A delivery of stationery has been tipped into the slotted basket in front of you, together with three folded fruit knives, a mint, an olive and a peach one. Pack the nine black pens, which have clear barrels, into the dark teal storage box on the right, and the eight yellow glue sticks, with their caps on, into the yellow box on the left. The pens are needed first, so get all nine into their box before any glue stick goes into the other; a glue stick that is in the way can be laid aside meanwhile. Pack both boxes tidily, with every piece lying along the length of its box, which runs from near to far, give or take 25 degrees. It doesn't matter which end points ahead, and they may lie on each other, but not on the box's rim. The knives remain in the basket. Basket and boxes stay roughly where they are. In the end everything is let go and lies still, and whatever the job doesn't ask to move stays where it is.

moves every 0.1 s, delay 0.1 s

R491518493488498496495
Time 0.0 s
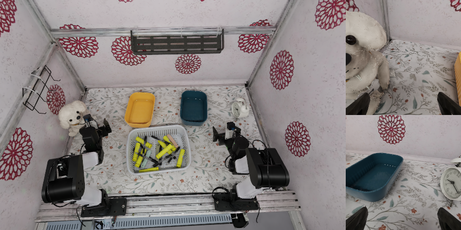C556 R567709373481517597598496520094 L399706377469531590594499533092

R482537487476495492495
R464531484472489487489
R453520485472485484491
R440507485472481482484
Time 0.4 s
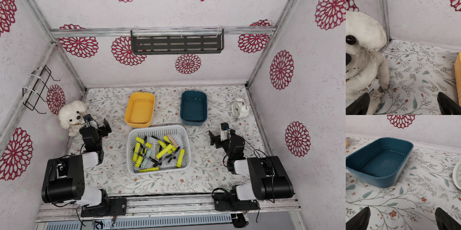C556 R559714370475534590595493529085 L399706377469531590594499533092

R434504482471478481488
R431508478468477479484
R433512474466476477489
R435517472465476476483
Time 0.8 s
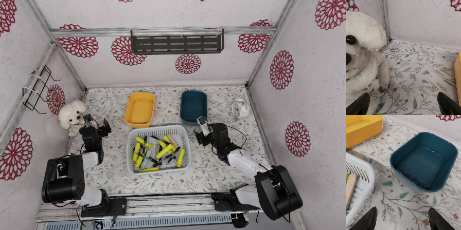C556 R534709368460556572582487556066 L399706377469531590594499533092

R438520469464476475488
R439519471466476475484
R439515474469476477489
R443511481475479481487
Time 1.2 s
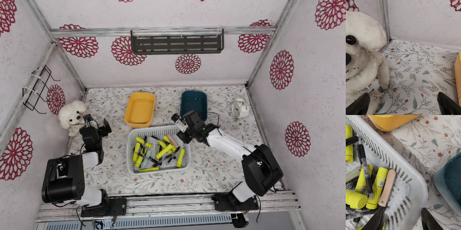C556 R509710364460582541561491579047 L399706377469531590594499533092

R447509485479482485491
R459507489485486490492
R467504492489489493495
R482503492492493495500
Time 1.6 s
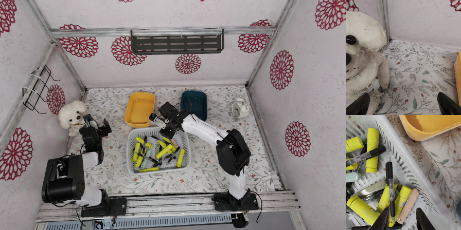C556 R489712364466592521546496589036 L399706377469531590594499533092

R490501493494495497500
R496502491495496498500
R498502492496497499500
R497501493497497499500
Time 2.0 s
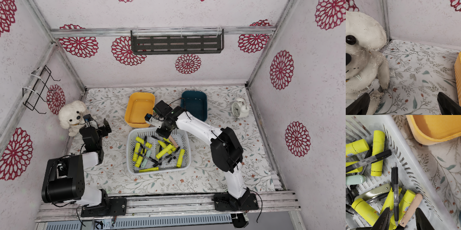C556 R486712363468593517543498590035 L399706377469531590594499533092

R497501494497498500500
R497501494497498500500
R496501495497498500500
R496501496498498500500
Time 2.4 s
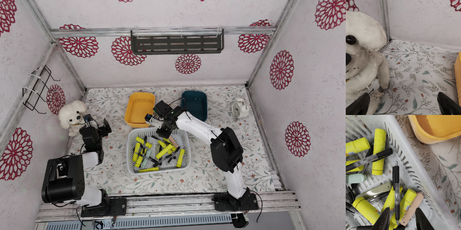C556 R486712363468593516542499591034 L399706377469531590594499533092

R497501497
R499501497
hold
hold
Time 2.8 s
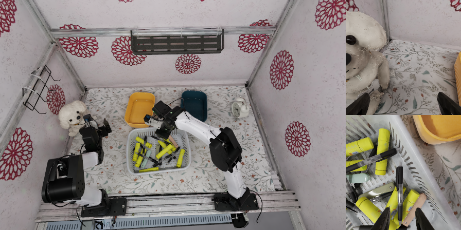C556 R485712362468594514541500591034 L399706377469531590594499533092

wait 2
R497509502
R493518504501502499500
R490526504500502498500
R489531504500502497500
R492528505
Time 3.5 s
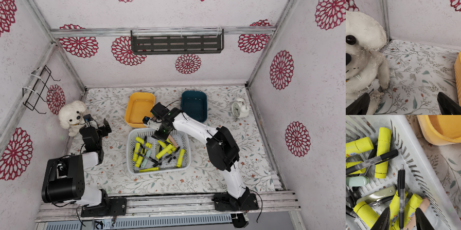C556 R483718361469594512539501592034 L399706377469531590594499533092

R494522507502503499500
R496517508503503500500
R497518507502503500500
R500521504501503499500
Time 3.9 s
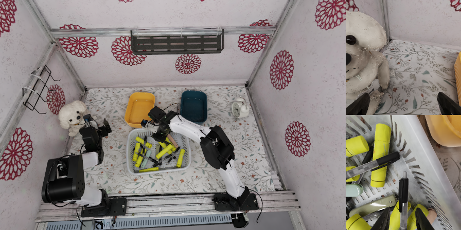C556 R480724362470594512539501592034 L399706377469531590594499533092

R501522502500503498500
R502517501500503498500
R502512502500502498500
R503508502500502498500
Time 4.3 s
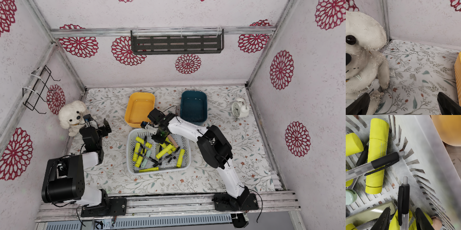C556 R480728362470595511539501592034 L399706377469531590594499533092

R504506502501503498500
R503505502501503499500
R503504502
R503504501
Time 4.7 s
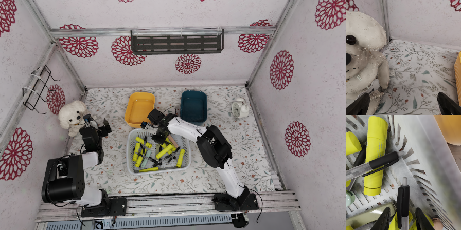C556 R480729362471595512540501592034 L399706377469531590594499533092

R503503501
hold
hold
hold
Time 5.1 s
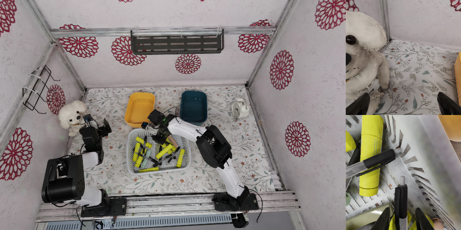C556 R480730363472595513541500591034 L399706377469531590594499533092

hold
hold
R500498500500499500466
R500498500500499500466
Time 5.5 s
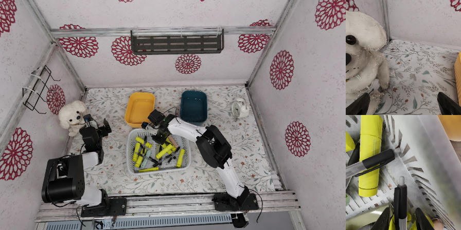C556 R480730363472595513542500591025 L399706377469531590594499533092

R500498500500499500486
R500498499500499500489
R500498499500500500489
R500499499500500500489
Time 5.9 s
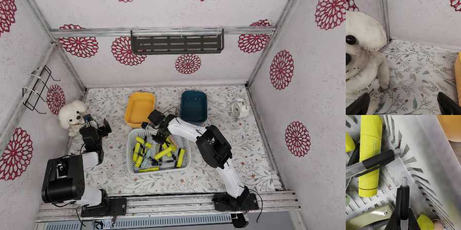C556 R480730363472595513542500591012 L399706377469531590594499533092

R500498500
R500498500
R500498500
hold
hold
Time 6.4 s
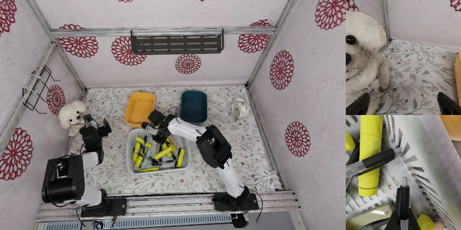C556 R481731362472595513542500591012 L399706377469531590594499533092

hold
hold
hold
R499498501
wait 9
R504491496499500499490
R508484492498500498490
R511481489497502498490
R512478489497504498490
R510470491497509499490
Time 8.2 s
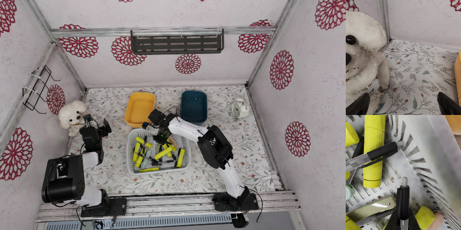C556 R482728361474596511542501591012 L399706377469531590594499533092

R510464492496514499490
R506452501498517503490
R503442507500519506490
R512448523501523508490
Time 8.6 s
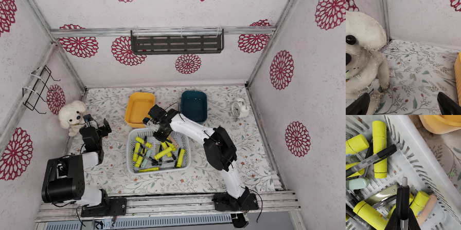C556 R483716360473596512551503586012 L399706377469531590594499533092

R522458535500526508490
R540475553498531507490
R551486566497535508490
R554498571496536508490
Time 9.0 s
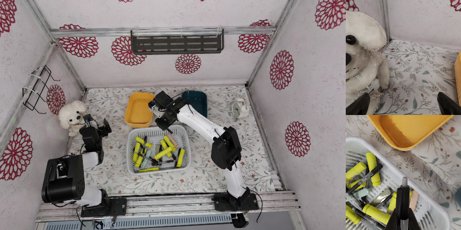C556 R489700373468592523571507570012 L399706377469531590594499533092

R553512570494536508490
R551527567492535507490
R551536563491535507490
R546532568495533509490
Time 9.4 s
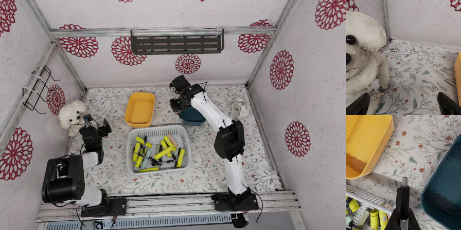C556 R506698396471589534591515539012 L399706377469531590594499533092

R541524575501531511490
R530527566504528511490
R522533554505525510490
R512548527500520507490
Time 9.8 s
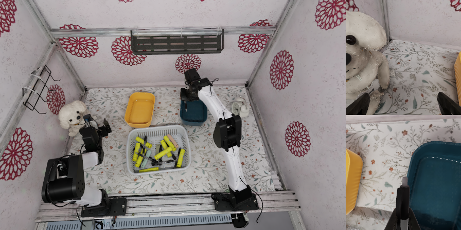C556 R518704418474586543596524510012 L399706377469531590594499533092

R506561510497515504490
R504564502496510502490
R502553504498507501490
R500541508502504501490
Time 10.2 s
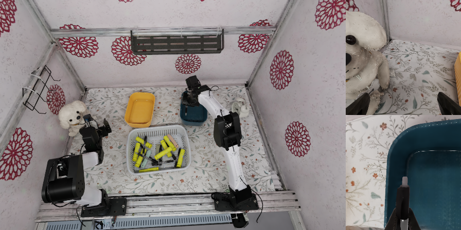C556 R521720419477588541596527496012 L399706377469531590594499533092

R500543506501503500490
R502548500498502499490
R503546498497502498490
R502537498497502498490
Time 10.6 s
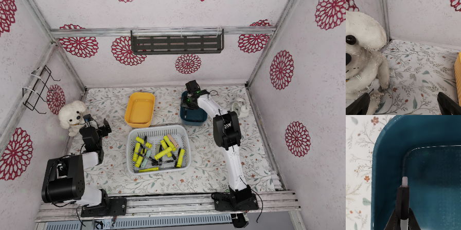C556 R521727419477587543596528494012 L399706377469531590594499533092

R502531499498501498490
R501526499
R501525498
R502524498497501498514
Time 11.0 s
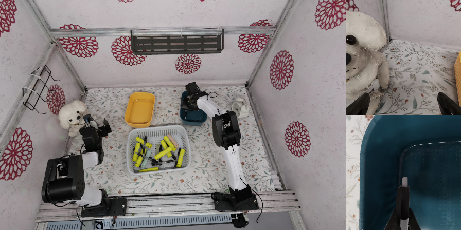C556 R522730419477587543596528494012 L399706377469531590594499533092

R502524498497501498506
R502523498497501498500
R502523498497501498500
R501520498
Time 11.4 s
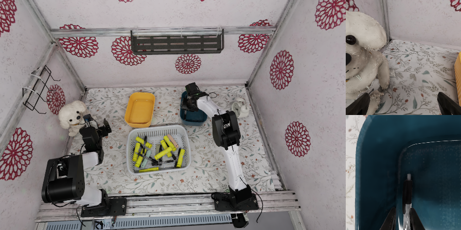C556 R522732419477588542596528493019 L399706377469531590594499533092

R501513498
R500505499
hold
R501501499
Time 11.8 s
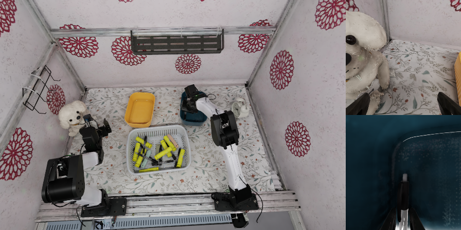C556 R522735419479589541596527492019 L399706377469531590594499533092

R501501498
R501501498
R501501498
R501501498
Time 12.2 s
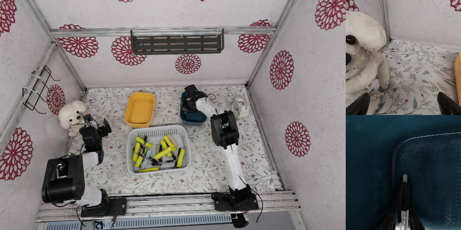C556 R522735419479588541596527492019 L399706377469531590594499533092

R501501498
R501501498
R501501498
R501501498
R501501498
R501501498
R501501498
R501501498
R501501498
R501501498
R501501498
R501501498
R501501498
R501501498
R504494487495500498500
R508488477490500497500
R510467473489500496500
R510447475491500497500
R504427492499501499500
R498409511509501502500
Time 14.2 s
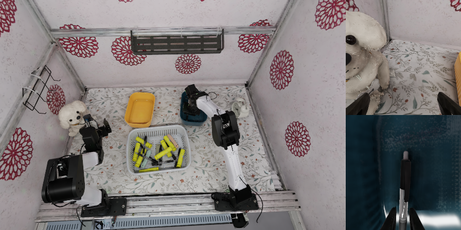C556 R525733410484595528597520489019 L399706377469531590594499533092

R485411510513502503500
R478423498512503502500
R464446472506502500504
R450460456503500499500
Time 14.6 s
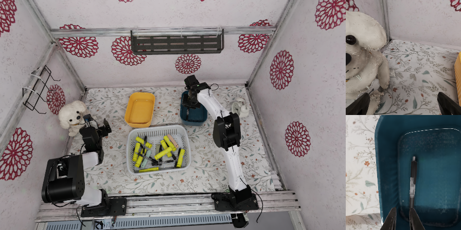C556 R522715410485594532597520488019 L399706377469531590594499533092

R442467447501499499505
R442470445501500499500
R444471449502501499505
R446474449502503499500
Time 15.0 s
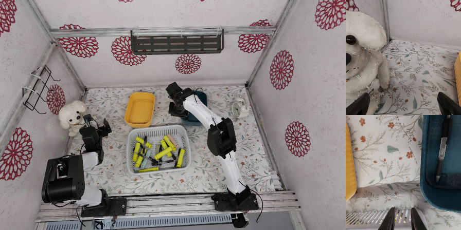C556 R503712390488596526599515493023 L399706377469531590594499533092

R446477449502503499505
R445478450502502500500
R443482452503501501505
R444492454502501501500
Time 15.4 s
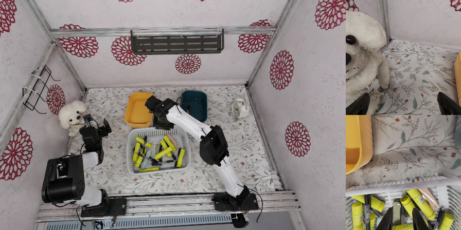C556 R485710369491597522599510496027 L399706377469531590594499533092

R450504459501501500500
R455511465500500499500
R465507477
R471500488503501503500
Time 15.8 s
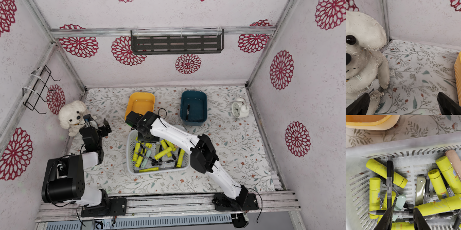C556 R470713352493598520600508500029 L399706377469531590594499533092

R482494497504502503500
R488491502504502503500
R491491507505502504500
R493492508504501503500
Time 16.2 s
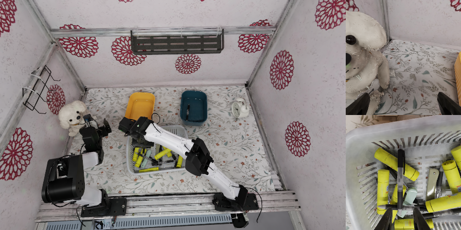C556 R465714348492598520600508500029 L399706377469531590594499533092

R494493508504501503500
R494492508504501503500
R493492508504501503500
R494493507503501503500
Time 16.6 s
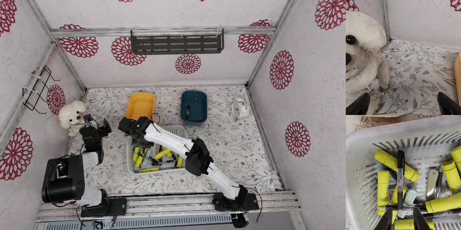C556 R465713348492597521600508499029 L399706377469531590594499533092

R496496505502501502500
R499500502
hold
hold
